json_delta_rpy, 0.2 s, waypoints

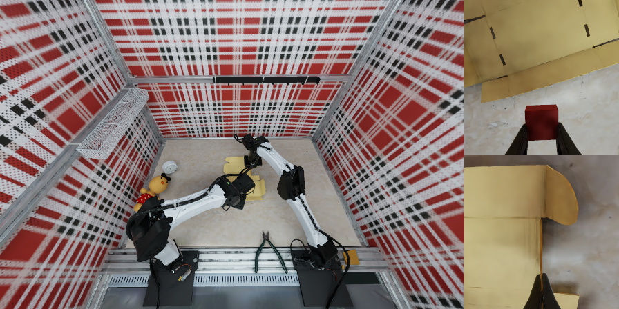R 467 -63 39, 9 3 -100, -1 -100 -3, 2. L 228 41 96, 26 -10 -96, -33 -94 1, 30. Camera -54 54 799, 64 0 -77, 0 -100 -1

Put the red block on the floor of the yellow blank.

{"right": {"position": {"x": -6.7, "y": -3.7, "z": -7.3}, "rotation": {"roll": -1.4, "pitch": 1.6, "yaw": 1.0}, "grip": 0.00}, "left": {"position": {"x": 18.4, "y": -12.0, "z": -2.0}, "rotation": {"roll": 1.9, "pitch": 1.1, "yaw": -13.9}, "grip": 0.20}}
